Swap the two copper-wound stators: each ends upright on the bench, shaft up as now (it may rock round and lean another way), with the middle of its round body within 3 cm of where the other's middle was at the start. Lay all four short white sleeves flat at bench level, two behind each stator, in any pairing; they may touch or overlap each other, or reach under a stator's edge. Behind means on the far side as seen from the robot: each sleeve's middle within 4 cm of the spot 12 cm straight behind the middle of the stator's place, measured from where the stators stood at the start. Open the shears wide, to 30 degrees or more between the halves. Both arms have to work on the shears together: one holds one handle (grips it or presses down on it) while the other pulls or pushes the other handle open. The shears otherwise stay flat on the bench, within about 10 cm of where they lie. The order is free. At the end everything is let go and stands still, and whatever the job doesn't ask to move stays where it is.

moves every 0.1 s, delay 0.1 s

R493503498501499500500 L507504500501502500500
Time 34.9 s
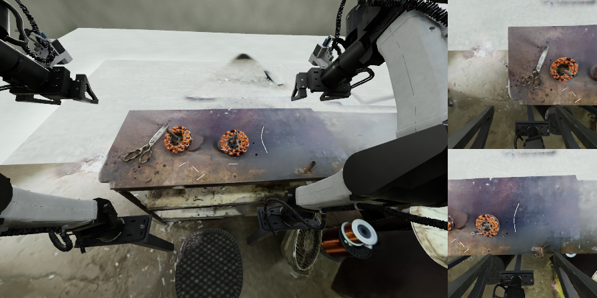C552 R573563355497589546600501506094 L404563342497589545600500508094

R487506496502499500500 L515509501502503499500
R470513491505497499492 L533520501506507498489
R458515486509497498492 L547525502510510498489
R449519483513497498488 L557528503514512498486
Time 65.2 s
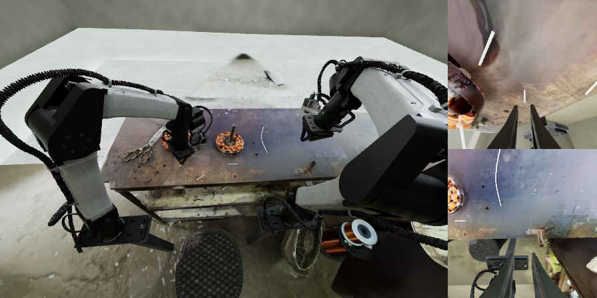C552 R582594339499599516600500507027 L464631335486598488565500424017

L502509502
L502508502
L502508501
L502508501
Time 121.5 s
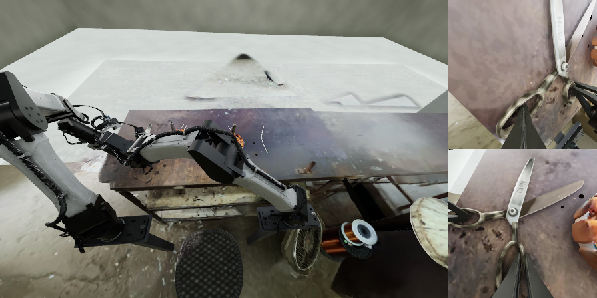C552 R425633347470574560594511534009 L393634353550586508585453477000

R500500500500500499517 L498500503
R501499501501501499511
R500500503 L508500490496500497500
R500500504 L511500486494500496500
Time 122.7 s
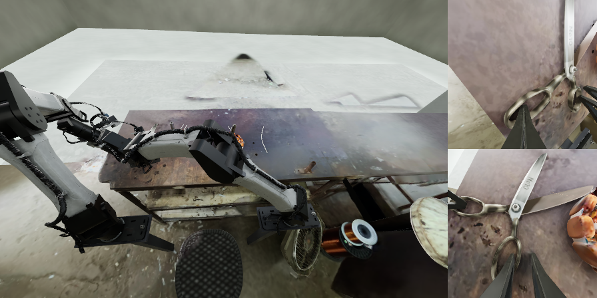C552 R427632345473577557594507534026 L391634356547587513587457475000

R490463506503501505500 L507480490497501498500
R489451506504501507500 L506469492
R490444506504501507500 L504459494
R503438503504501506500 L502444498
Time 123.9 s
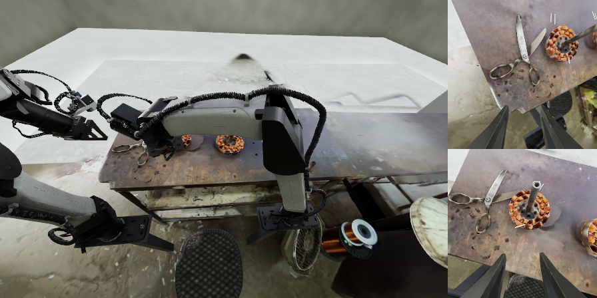C552 R462602337484582555594496534054 L401597337531588535594476477054

R557453502508500510509 L508465480525489516515
R554456502508500509512 L502476490519491512513
R554462501507500507508 L499484495514493509506
R546471501506500506509 L496488501510496506500
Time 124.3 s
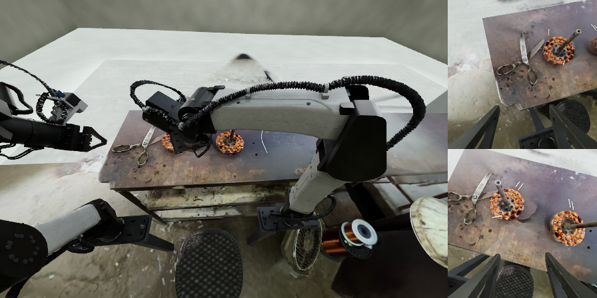C552 R485592335483581556594496533073 L407588327514582556599494484080

R539478501505500504505 L495489505508497505500
R526484503505500505505 L494489506507498505500
R517488504505500505500 L495489506507499505500
R507490505505500506500 L495489506507499505500
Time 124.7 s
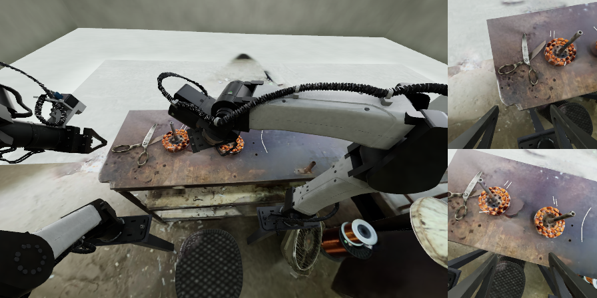C552 R497589333485581557594494533080 L406588327512581557599495486080

R500489506505500507500 L496489506507499505500
R497487507505500508500 L496490505506500504500
R496487507505500508500 L498493504504500503500
R496487507505500508500 L499497503
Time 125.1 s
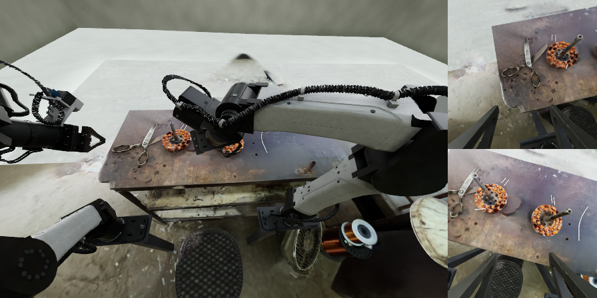C552 R499590333486581557594493533080 L406586328509579561599499487080

R494487506505500508500 L499498502
R491489506505500508500
R491492506504500506500
R492495505503500504500
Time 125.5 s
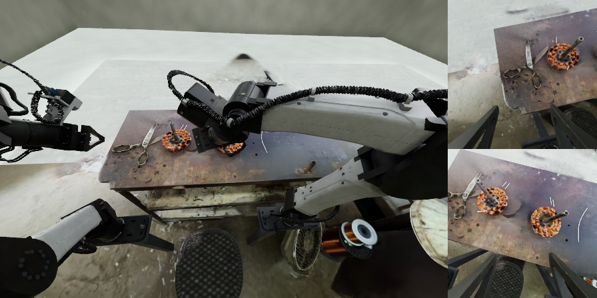C552 R499588333483579558594496534080 L405586328508578562599500487080

R494496504502500503500
R497497503
R499499502
hold
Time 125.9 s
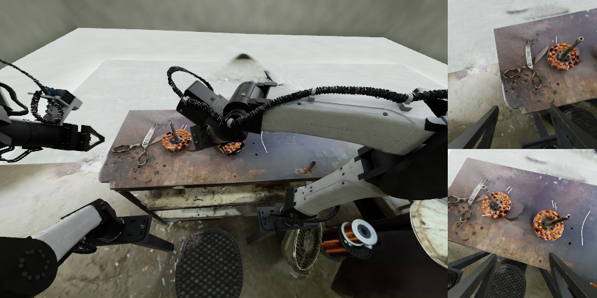C552 R497586335480578560594498534080 L405586328508578562599500487080

hold
hold
hold
hold
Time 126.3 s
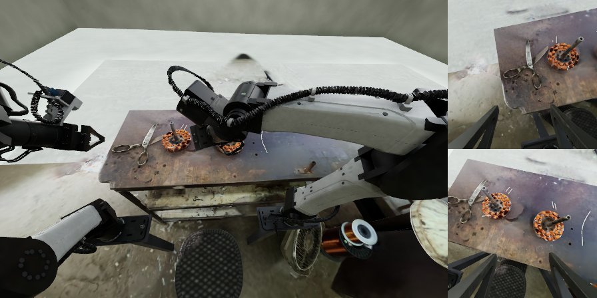C552 R497586335480577560594499534080 L405586328508578562599500487080

hold
hold
hold
hold
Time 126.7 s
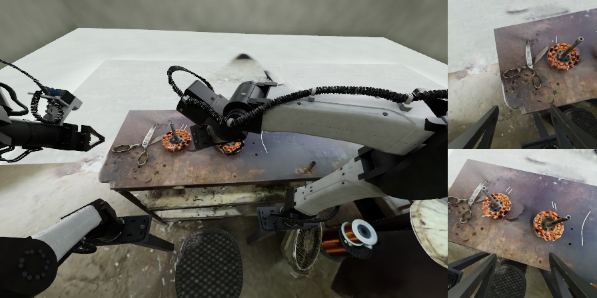C552 R497586335480577560594499534080 L405586328508578562599500487080

hold
hold
hold
hold
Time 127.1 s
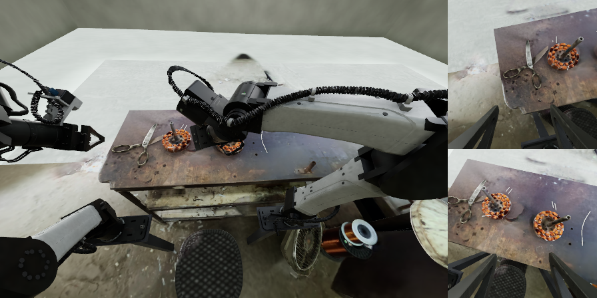C552 R497586335480577560594499534080 L405586328508578562599500487080

done
